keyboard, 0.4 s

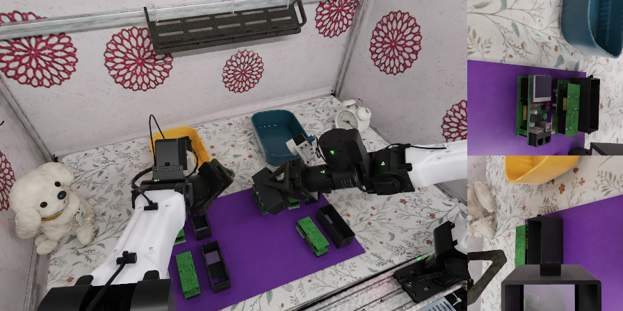R 91 494 413, -83 50 26, 56 80 21, 40. L -29 496 414, 48 61 62, 63 -74 24, 68. Camera 651, 0 69 72, 100 0 0

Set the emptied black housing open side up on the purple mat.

R> d4 f15 s49 i9 l25 x40 L> a19 r9 s1 k12 e1 j29
